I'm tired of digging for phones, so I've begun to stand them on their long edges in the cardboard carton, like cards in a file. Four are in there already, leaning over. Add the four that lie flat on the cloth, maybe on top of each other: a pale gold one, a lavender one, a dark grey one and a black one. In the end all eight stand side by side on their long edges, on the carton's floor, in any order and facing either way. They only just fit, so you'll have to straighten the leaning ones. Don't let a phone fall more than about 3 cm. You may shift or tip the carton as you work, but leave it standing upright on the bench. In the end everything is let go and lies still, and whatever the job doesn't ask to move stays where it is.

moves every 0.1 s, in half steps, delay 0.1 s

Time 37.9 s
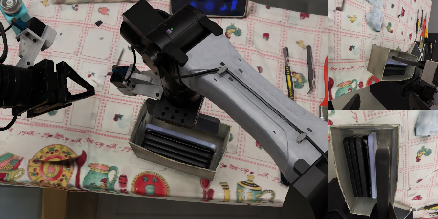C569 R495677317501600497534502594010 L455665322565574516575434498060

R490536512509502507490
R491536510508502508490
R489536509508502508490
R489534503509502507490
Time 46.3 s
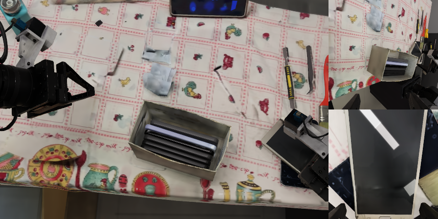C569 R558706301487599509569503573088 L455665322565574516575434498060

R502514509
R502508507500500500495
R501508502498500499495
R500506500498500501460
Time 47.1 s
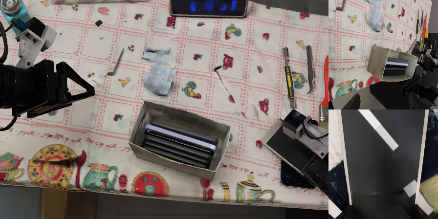C569 R559708302486599511569502573066 L455665322565574516575434498060

hold
R496472499496502501490 L509496498
R492442498 L518492497498496499500
R491414504497504503490 L524490494496494499500
R492424506 L518490497498492499500
R470428504495508509490 L517492498498490499500
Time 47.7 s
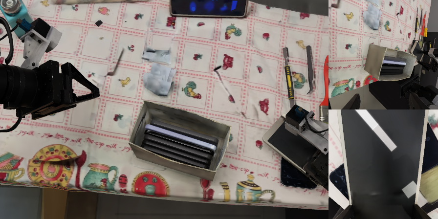C569 R559702302486599509569503572066 L458664321565574515575434499060

R447434498489512518490 L519492499496490499500
R429424503485516525490 L525490499496490501500
R445440504488516520490 L518492503498490499500
R441444502485520523490 L518492503498490499493
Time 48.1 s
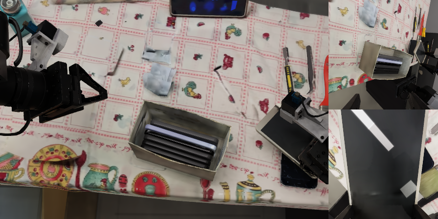C569 R552693304481598506570509571066 L461663319565574515575434502060

R434444498483522524490 L518492501498488499493
R422434503482522528490 L522490502498488499500
R413430507483524531490 L527488499498488499500
R409432506480526534490 L529488502496486499500
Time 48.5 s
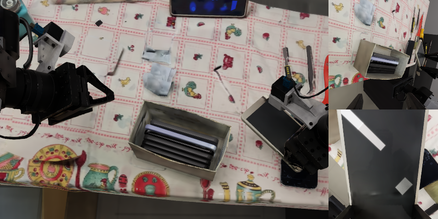C569 R544686305471596500573522565066 L465661318565575516575434506053

R414440503481526532490 L526490503496486499500
R410446504478526533490 L526490505496486499495
R405448505478528535490 L526488505496484499495
R415452506481524532490 L524488504498486499500
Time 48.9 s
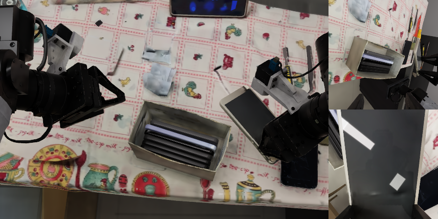C569 R532680306459591495575537555066 L470660317564575516574434510050

R411454509480526534490 L526488505498486499500
R405456513482526536490 L528488506498484499500
R413460515485524533490 L525490507498486499500
R411462521486524536490 L525488507498486499500
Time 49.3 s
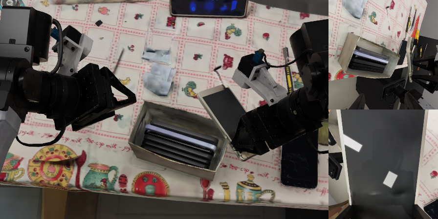C569 R520677306447584489574552542066 L474658315564575516574434515049

R415462524489524534490 L523488508498484499500
R415464524489522534490 L523486508498486499500
R435470519493516527490 L516488511502488499500
R444472516493514525490 L513486514502488499493
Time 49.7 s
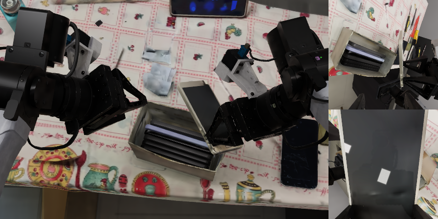C569 R509675308436576489571564530066 L478657314563576516574435520049

R449476513492514523490 L513486514504490499493
R449478511492512523490 L513486514504490499500
R454480510494510521490 L511486513504492499500
R460480510497508520490 L510484515507492498500
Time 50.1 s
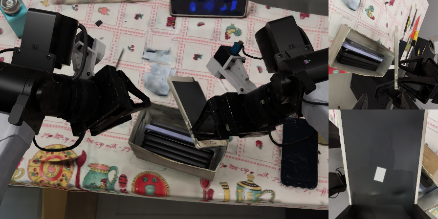C569 R503674309431571490568570522066 L480657313562577517573436523042

R462478508497506518490 L510484515507492498500
R462476508500504516490 L510484515507494498500
R462478508500504516490 L508484515507494498500
R465478507500504516490 L508484515507494498500
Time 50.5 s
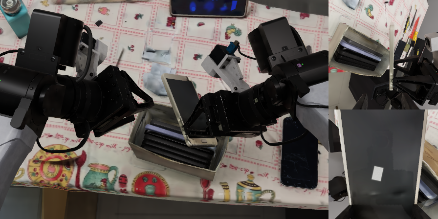C569 R500673310427568490566573518066 L481657313562577517573436525042

R473480507500502515490 L508484517507494498500
R479480507503502513490 L506484516509496498500
R482480505503500511490 L503484518509496498500
R484480504504498509490 L503484518509496498500
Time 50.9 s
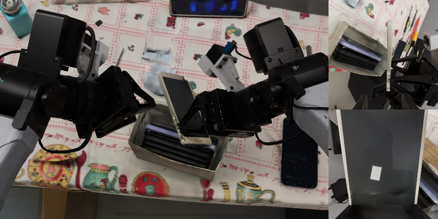C569 R498673310426566491565575515066 L482657312561577517573436526042

R484478504504498509490 L503484518509496498500
R486480505504498507490 L503484518509496498500
R488484505505498505490 L504484516509498498500
R494486507505500504490 L503486513507498498500
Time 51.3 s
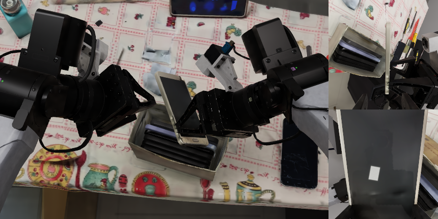C569 R497673310424564490563577515066 L482656313561577518572436526042

R496488505 L502490507
R498490506 L501496502
R499490504
R499494502
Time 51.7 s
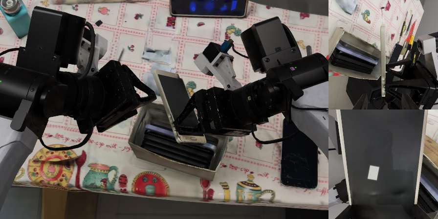C569 R496672311423563491562577516066 L482655315562576521572435525042

hold
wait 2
L518522509
L537544516
L542556520
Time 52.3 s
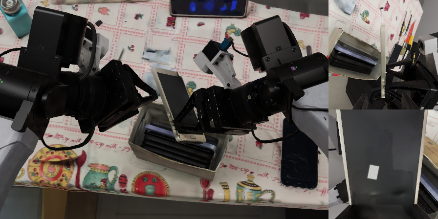C569 R496671311423563492561577517066 L484655315562575522572434523042

L539572523
L538572527496496501500
L531562523
L524550519
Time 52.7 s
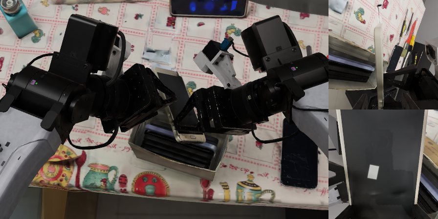C569 R496671311423563492561577517066 L491663317562575520572434523042

L511534513498496501494
L504526509498498501494
L499526504495498503500
L498526499493498504500
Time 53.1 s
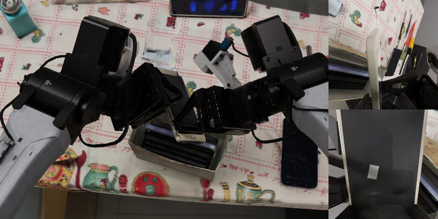C569 R496671311423563492561577517066 L493665319563574522571433522037

L497528497493498504500
L497528497493500504500
L497524497493500502489
L499516498495500503489
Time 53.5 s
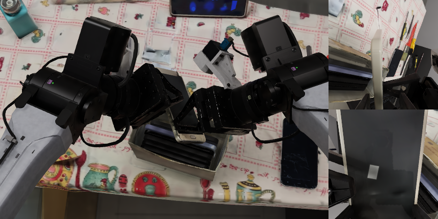C569 R496671311423563492561577517066 L493667319562575521572434524034

L499506498498500501495
hold
hold
hold
L500500500500500500474
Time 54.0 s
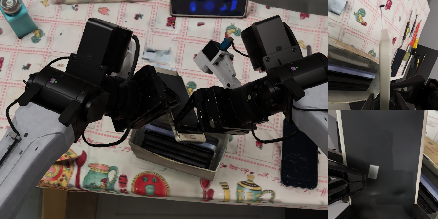C569 R496671311423563492561577517066 L493668319562576520572435525026

L500500500500500500474
L500500500500500500491
L500500500500500500493
R502502499500500500529 L500500500500500500493
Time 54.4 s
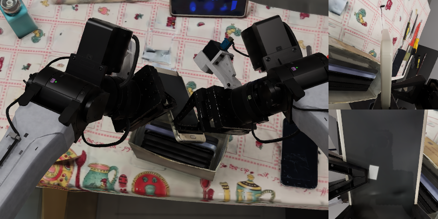C569 R496671311423563492561577517066 L493668319561576520572435525008

R502502499500500500529 L500500500500500500493
R502502499500500500525
R503504497
R527488499 L502496501
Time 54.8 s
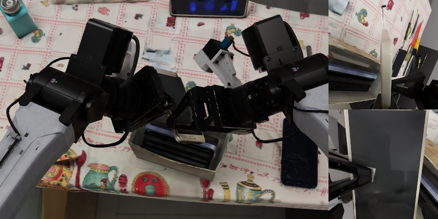C569 R496670311422563493561577518094 L493669319561577520573436525008

R552470500497500497500 L502496501
R556462501 L502496501
R567472498499504489500 L502496501
R573494483498506479500 L502496501
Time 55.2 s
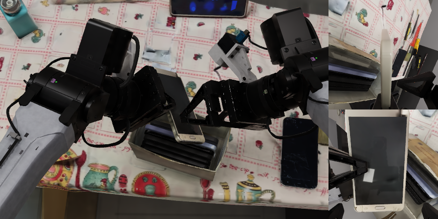C569 R503667313423564495563576517094 L493669319561577520573436525008

R578518474498510470500 L504496501495488505493
R578532474500512463500 L506496502486476513493
R575548475499514458500 L507496504480464519493
R575558475495516457500 L503492511479458523493
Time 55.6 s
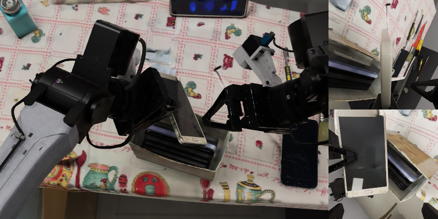C569 R512668310431572500571568515094 L494670318557580519573440531008

R576560479496518455500 L497492512480452526493
R580558482498522456500 L493496511478450527493
R579556484500522454500 L492498508477450529493
R580554489500524454500 L490500508477448529493
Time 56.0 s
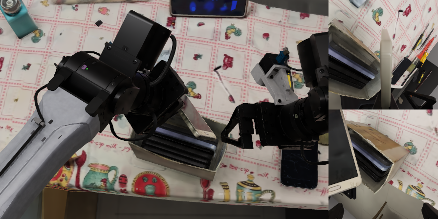C569 R522676306446584504584554510094 L496669319544588519572453551008

R581554491500524454500 L488500505477448529493
R581554493502526457500 L485500502477448531493
R583554492502526455500 L484500500475450530493
R583550492502526455500 L484500498474450532493
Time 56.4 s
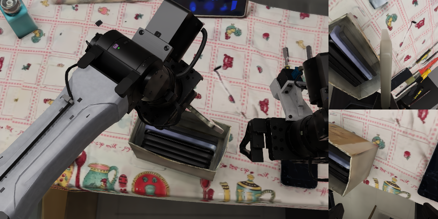C569 R532684303463593509593536503094 L498669320529594516563468571008

R578546495503524457500 L481502495477452531493
R571540497502524461500 L480502490479458530493
R563534497503522468500 L477502487482464528493
R549520501501516475500 L474500489485474523493
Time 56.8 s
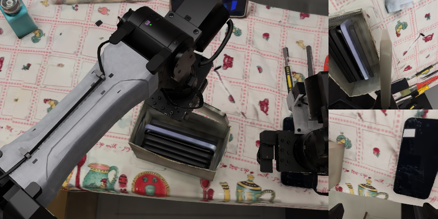C569 R541691301481597513598520496094 L499670322516598511550482585008

R543516502502514478500 L476502489488478520493
R539514502501514480500 L478502490489480518493
R536518497499514481500 L480504490489482518493
R535516495498514483500 L484504491491484518493
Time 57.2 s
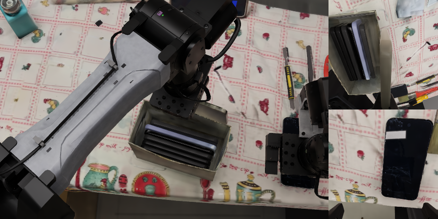C569 R545694301489598515599512492094 L498670321510599507541490590008

R532514496500512484500 L482504491491486518493
R532512496500512484500 L482502491491488516493
R532512496500512484500 L482500491491488516493
R530510498500512485500 L480500490494490515493
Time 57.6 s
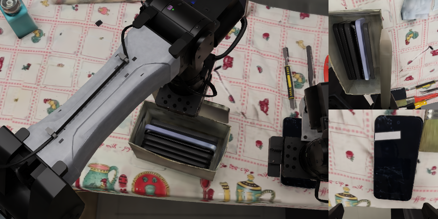C569 R548696300494599516599507489094 L499671321506600504536494593008

R525506499499510489500 L480498490494494515493
R521504500498508491500 L480498490494496513493
R516502500498508491500 L480498490496498513493
R515502498498508493500 L480500490497498512493
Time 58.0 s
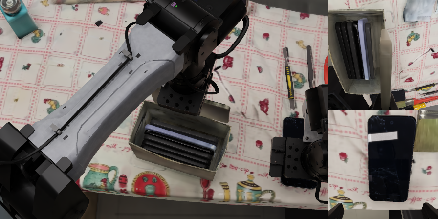C569 R549696300497599516599505488094 L499671321504600503533496594008

R515502498498508493500 L482498491497498510493
R513502497497506495500 L489498495498500508493
R509502498497504495500 L494498498
R505502497 L498500499
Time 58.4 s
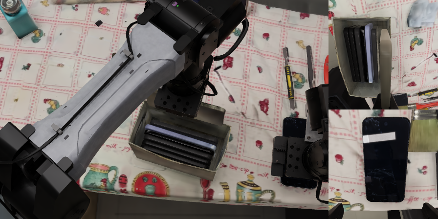C569 R551697300500599516599502485094 L496671320500600502533499594008

R503502497
hold
hold
hold
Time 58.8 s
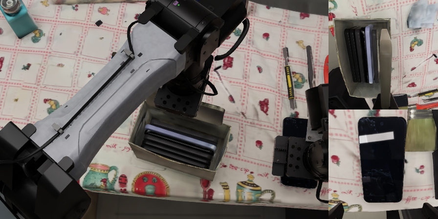C569 R551697300501599516599501485094 L496671320499600502533499594008

L506510500501502498493
L513518504501506496493
L513524504503504497493
L514524508504504495493
L514532510504502495493
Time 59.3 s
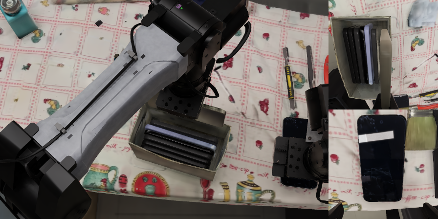C569 R551697300501599515599501485094 L497673320499600501534499594008

L513538514506502493493
L511550511506502493493
L511554511506502493493
R499530502 L511550511507502491493
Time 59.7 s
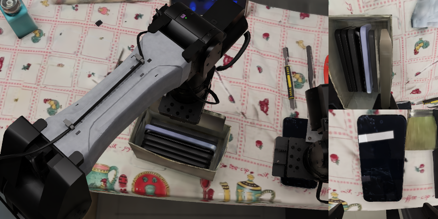C569 R551697300501599515599501485094 L497680320498600501534500594008

R499560502500498500500 L513546512508502492493
R499556502 L513528512508502492493
R498546508 L509528507507502491493
R497532520510498503500 L506532502506502493493
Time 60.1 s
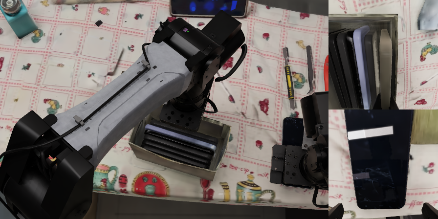C569 R551704298502599511599500484094 L497688320499600501534499594008

R498534516510498503500 L496534484503502497493
R497536510506498502500 L493522473503502497493
R497524510506496502493 L497504481504502495493
R497516512506496502493 L496500484
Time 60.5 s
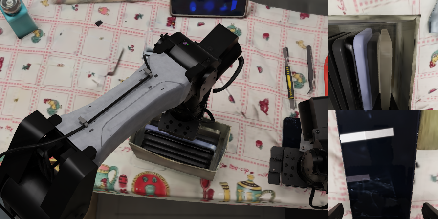C569 R552709299501599513599501484092 L496694318498600501535499594008

R497510510506496502486 L500500494
R498508508504498501489 L502500501
R497506503504498501460
R498506501502498501460
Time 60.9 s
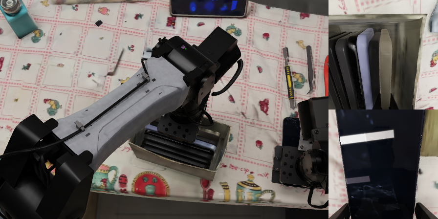C569 R551710300501599515599501485073 L496694317499600502535499594008

R500506500502498501460 L502500499499500498514
R500506500502498501460 L502498499499500498506
R500506500502498501460
R498506499 L502498499
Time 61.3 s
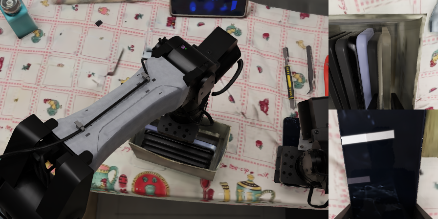C569 R551710300501599515599501485068 L496694317499600502535499594015

R498506499 L502484499
R498506499 L502470499
R498506499 L502454501
R500506500 L500448500
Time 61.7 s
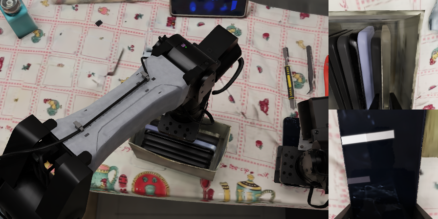C569 R551710300501599515599501485068 L497692317500600501535499594013

R500506500 L497452495
R498506499 L494458492
R498506499 L492464492
R498506499 L493466494
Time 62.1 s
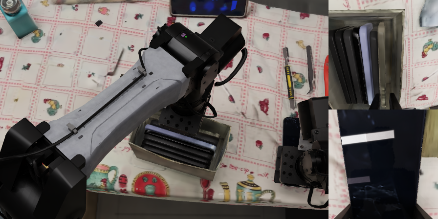C569 R551710300501599515599501485068 L497686318500600502535499594013

R500506500 L495468495
R500506500 L495470495
R498506499 L495470495
R498506499 L495472496
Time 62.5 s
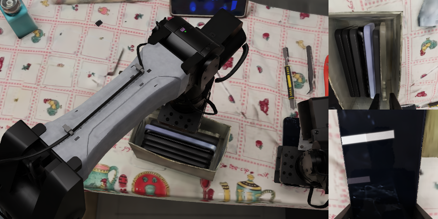C569 R551710300501599515599501485068 L497682318499600501535499594013

R498506499 L497476497
R500506500 L499482498
R500506500 L497488497
R498506499 L499488498
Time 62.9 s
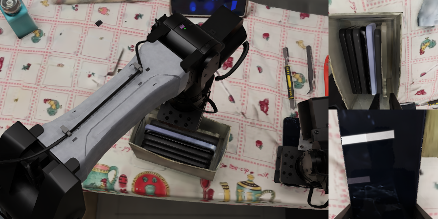C569 R551710300501599515599501485068 L497681317499600501535500594013

R498506499 L498488499
R498506499 L498488499
R500506500 L500488500
R500506500 L500490500
R498506499 L500492500
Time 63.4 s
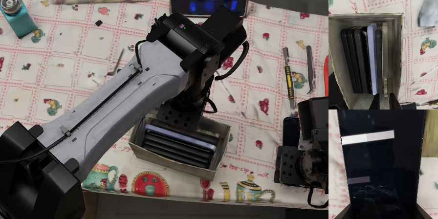C569 R551710300501599515599501485068 L497680317499600501535500594013

R498506499 L500494500
R498506499
R500506500
R500506500
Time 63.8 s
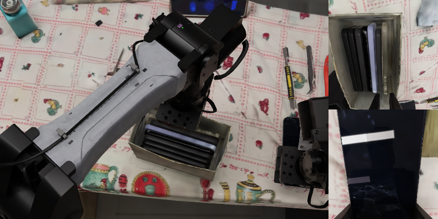C569 R551710300501599515599501485068 L497679317500600501535499594013

R498506499
R496476501 L494494498505510495500
R492446500501496504490 L490486499509518490500
R489418501501496504490 L486482498514524487500
R491424510503496505490 L489490503511518489500
R472426511503492513490 L490496506511520489507
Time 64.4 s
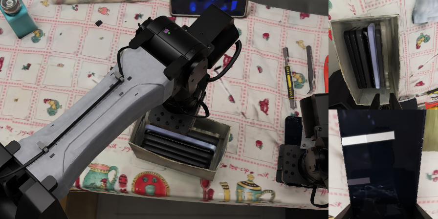C569 R551704300501599515599501485068 L495675316505600506541493591013

R455432504497488520490 L492498508511524489507
R441424504496486528490 L488496505514528487500
R428416511499482533490 L488486507517530484500
R423420510498482537490 L490484508517532482500
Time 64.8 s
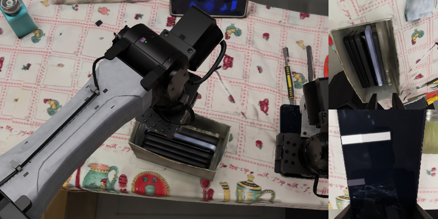C569 R546694302493599515599509488068 L493673316511599510549485586020

R422426505494480536490 L492486508517532482500
R415430506494480538490 L492488508517534482508
R411430507495478540490 L492488508519536483508
R417440506498480539490 L495490509519532484500
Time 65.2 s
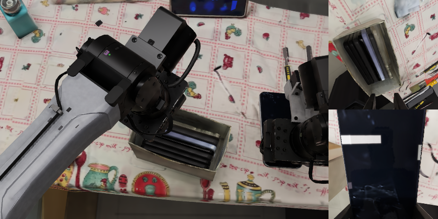C569 R536685304477597511597524495068 L490668315522596516559474577025

R413442507498480543490 L495486509520536481500
R406444509498478545490 L495482509522538479500
R419450509500480539490 L497488512519532483500
R409452512500480544490 L499482510522536481507
